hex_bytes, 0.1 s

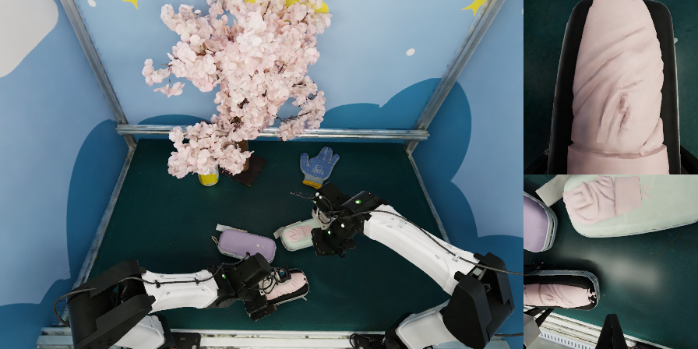R 185 763 333, -17 98 3, 97 16 19, 0. L 37 871 254, 51 84 17, 32 0 -95, 91. Camera 885, 2 79 62, 100 -2 0

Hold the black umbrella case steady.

7A67CD80C80A7EF8DAFFF7DA8037E27FE8D57FF000
